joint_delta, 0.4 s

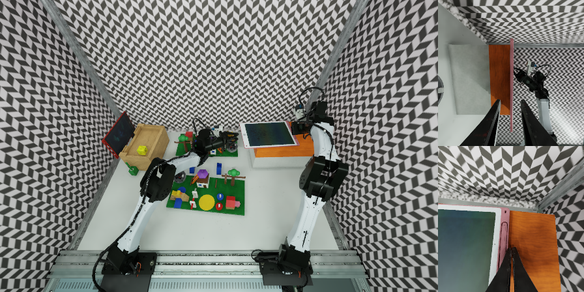R joints -19 134 132 -49 -13 -22, 579 -457 183, 66 3 -76, 11 -99 6, 2. L joints -32 149 113 36 36 -88, 534 -140 170, 38 -92 0, -1 0 100, 30. Camera -47 -54 795, 64 1 -77, 0 -100 -1

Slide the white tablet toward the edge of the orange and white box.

R500463503480494498499 L500500500500500500501
